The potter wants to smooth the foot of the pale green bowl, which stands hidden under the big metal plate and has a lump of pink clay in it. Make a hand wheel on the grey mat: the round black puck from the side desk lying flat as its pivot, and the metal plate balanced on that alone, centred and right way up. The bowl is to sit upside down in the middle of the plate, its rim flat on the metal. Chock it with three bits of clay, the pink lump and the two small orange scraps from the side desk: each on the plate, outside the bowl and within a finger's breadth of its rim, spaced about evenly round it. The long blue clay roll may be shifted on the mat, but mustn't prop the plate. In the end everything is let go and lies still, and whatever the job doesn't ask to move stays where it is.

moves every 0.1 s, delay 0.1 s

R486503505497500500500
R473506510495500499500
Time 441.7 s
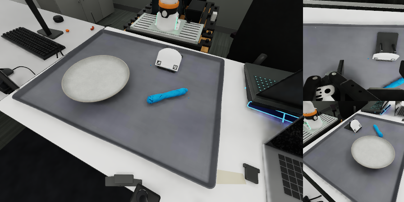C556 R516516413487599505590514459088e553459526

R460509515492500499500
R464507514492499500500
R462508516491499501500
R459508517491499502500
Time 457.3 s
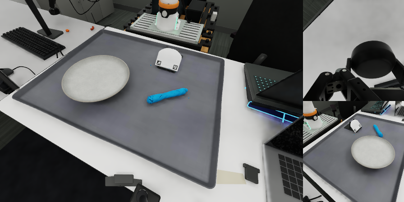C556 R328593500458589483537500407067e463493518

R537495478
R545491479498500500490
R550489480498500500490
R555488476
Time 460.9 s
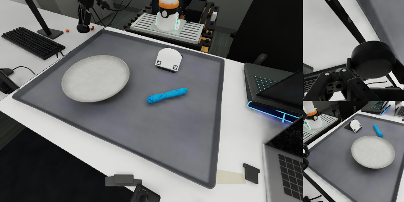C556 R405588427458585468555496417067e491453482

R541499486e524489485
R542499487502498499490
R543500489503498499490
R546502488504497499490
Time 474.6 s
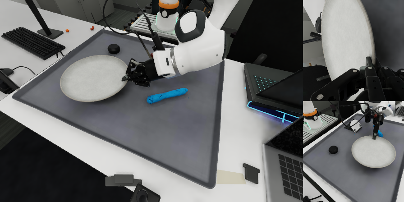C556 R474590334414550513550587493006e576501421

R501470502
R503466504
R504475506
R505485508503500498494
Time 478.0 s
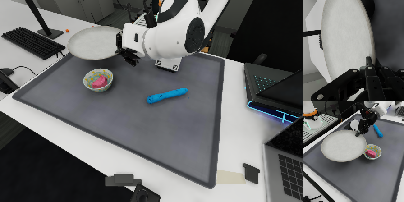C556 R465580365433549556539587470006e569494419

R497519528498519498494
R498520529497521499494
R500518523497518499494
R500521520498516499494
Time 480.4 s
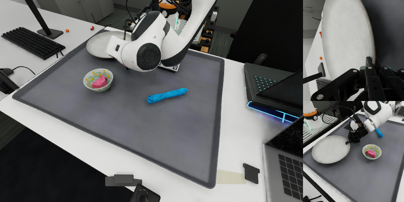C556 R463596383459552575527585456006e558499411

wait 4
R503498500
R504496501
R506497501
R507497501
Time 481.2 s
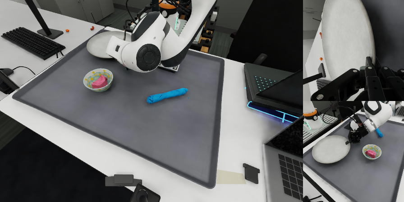C556 R463596383459552575527586456006e558500411

R506499501
R506501501
R505500501500499500518
R504500501500499500518
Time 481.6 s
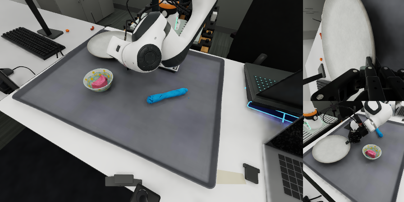C556 R464596383459552575527586456008e558500411

R504500501500499500517
R503500501500499500508
R503500501
R502500501
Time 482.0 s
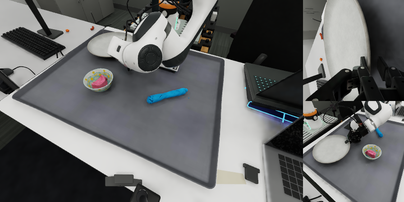C556 R464596383459552575527586456025e558500411

R502500502
R501500502
R500500502
hold
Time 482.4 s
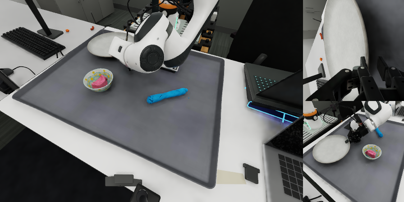C556 R465597383459551575527586456025e559500411

hold
R504492490
R510485479
R513477469
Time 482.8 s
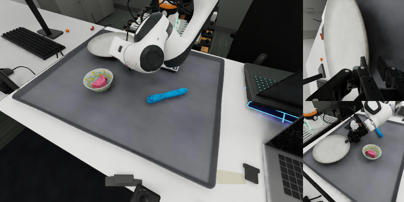C556 R465596382458551575527586456025e559500411

R515471462499499498500
R504468461494497494500
R493468462490496489500
R483469468487494484500
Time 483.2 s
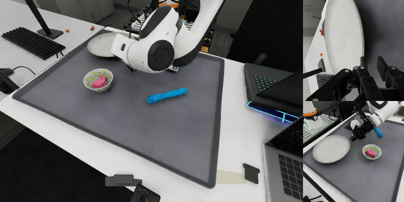C556 R469590373457554572529584454025e558498412

R476473470484493480500
R475478470482492478500e462451512
R477482472481492477500e461452514
R481486472481491477513
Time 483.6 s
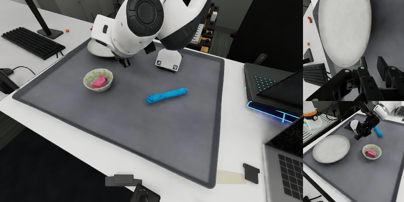C556 R462581364461569561543572445025e552489414

R486489471480491477513
R489492470480490478519
R490494469480490479510
R489499469480490479517
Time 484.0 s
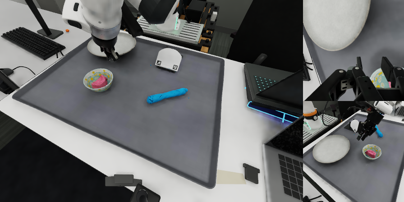C556 R455577355474587542560548436046e541478417

R488504469480490480509
R487511470480490481509
R487515472481490483500
R490515478485491486500
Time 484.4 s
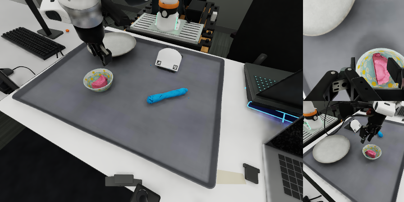C556 R451579347488597522571524434056e532474419

R492514482488492489500
R495513484490493492500
R496511485491494493500
R496510487492495494500e483499502
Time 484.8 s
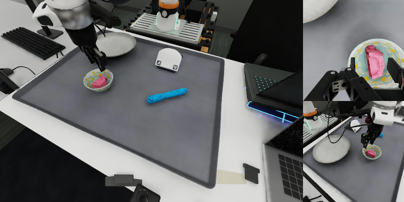C556 R449583344495599513575513435056e527474419

R495509488493495495500
R494508489493495495500
R494507490493495495500
R493506490493495496500
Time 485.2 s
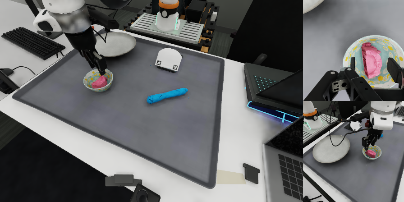C556 R449586342499600508576506436056e524474419

R494504491494496497500
R495502493496496498500
R496501494497496498500
R497500495497496498500
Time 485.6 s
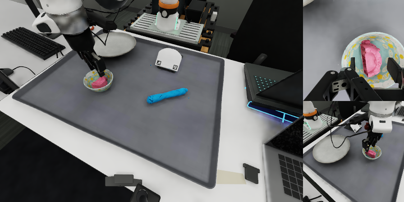C556 R448587341501600505577503436056e522475419

R497500495497497498500
R496500495497497499500
R496500496498497499500
R497500498
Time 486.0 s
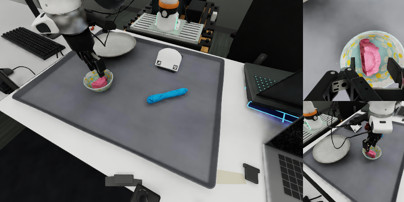C556 R447587340502600503578501438056e521475420

R499500498
hold
hold
hold
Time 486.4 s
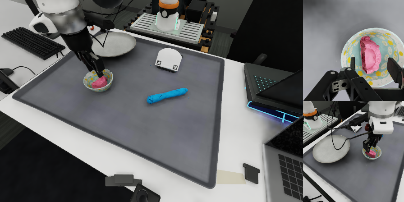C556 R447587339502600503579500439056e520475420

hold
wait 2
R500502497501494500500
R501504494501488500500
R501511494502488500500
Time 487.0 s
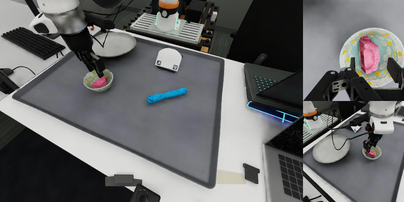C556 R448587339502600502581499441056e520475419

R499518496502491500500
R496523499502495501500
R494527500502497501500
R493528499
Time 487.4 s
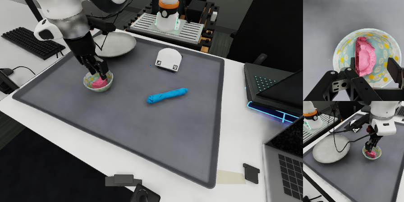C556 R449591338504600503586499449056e519476418

R494528498
R494522497
R495515497
R495509497500499501490
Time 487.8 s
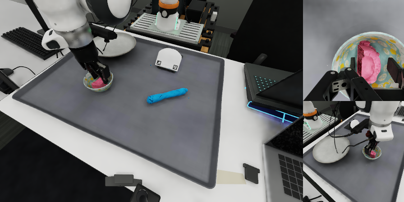C556 R449597338503600504586499449056e519479417

R495506497500499501490
R495505497500500501483
R495505497500500501491
R496505498500500501483
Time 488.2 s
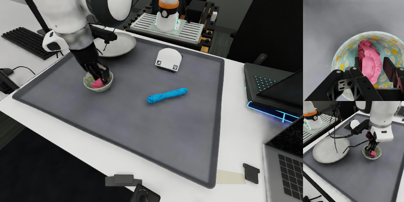C556 R449597338503600504586499449040e519479416

R497505499500500501491
R497504499501500501475
R498503500501500501481
R498503501501500501481
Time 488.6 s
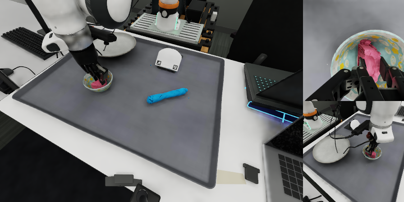C556 R448597337503600504586499449027e519480416

R499503502501500501481
R499503502
R499503502
R499503502
R499503502
R499503502
R499492502
R499481502
R499471502
R500460502
R503453504
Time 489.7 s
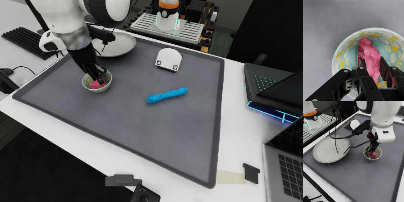C556 R446595336501600503586500449027e518480416

R506448507e502473520
R509457508e501475519
R510467510
R510477510502502498490
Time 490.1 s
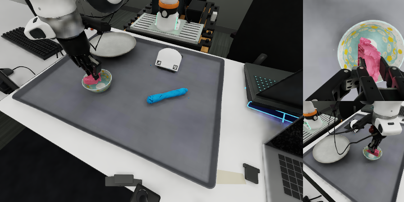C556 R445587335500600503587501451027e518477418

R510484511502502498490
R510487511502502498490
R509487511502502498490
R509487509
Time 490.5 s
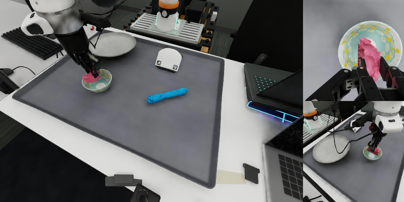C556 R446585336501600504587501451027e518476419

R508489506
R505493504
R503498503
R501502501
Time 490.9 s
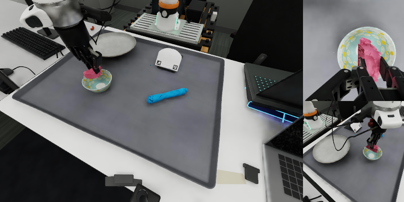C556 R448581337502600504586500449027e519473421

R499503500
R498503498
R497502497
R497502497
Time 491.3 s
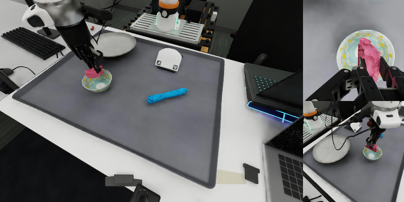C556 R448582338503600504586499449027e519472422

R497502497
R497502497
R497502497
R497502497
R499497511499505500490
R500491525498510499490
R503487537497514497490
R508483548496517496490
R514481552494520495490
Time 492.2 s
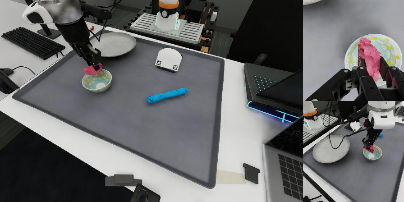C556 R446581345503600504580500440027e519469425

R517483546494517495490
R520487547494519494490
R520492549494522494490
R519497551494525494490
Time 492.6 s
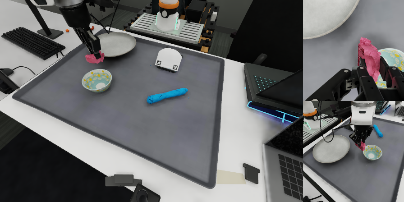C556 R447578356506600500569496428027e520461433

R519501553494526494490
R522503553493526495490
R524505552493525496490e493470559
R523503539494519496490
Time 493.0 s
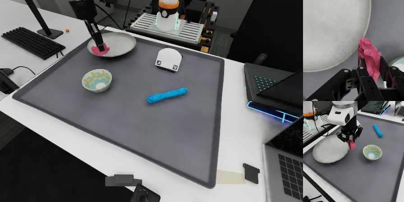C556 R448580372507600495545492411027e520454444

R524507538495517496490
R522509535495516497490
R518508530496514498490
R516513522497510498490
